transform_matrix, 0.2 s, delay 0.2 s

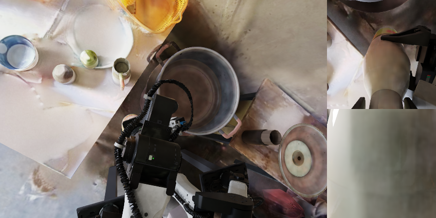R 276 98 75, 99 11 -8, 11 -99 2, 82. L 273 97 187, 6 -2 -100, -99 -15 -6, 42. Camera 331 145 714, -1 -24 -97, -18 -96 24
right matrix: 0.080 0.115 0.990 0.276 0.031 -0.993 0.112 0.098 0.996 0.022 -0.083 0.075; gripper: 0.082
left matrix: 0.144 -0.988 0.064 0.273 -0.989 -0.145 -0.022 0.097 0.031 -0.060 -0.998 0.187; gripper: 0.042

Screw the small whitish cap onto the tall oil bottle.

right matrix: 0.079 0.152 0.985 0.276 0.025 -0.988 0.151 0.097 0.997 0.013 -0.082 0.088; gripper: 0.041
left matrix: 0.235 -0.943 0.237 0.287 -0.960 -0.263 -0.093 0.102 0.150 -0.206 -0.967 0.240; gripper: 0.041
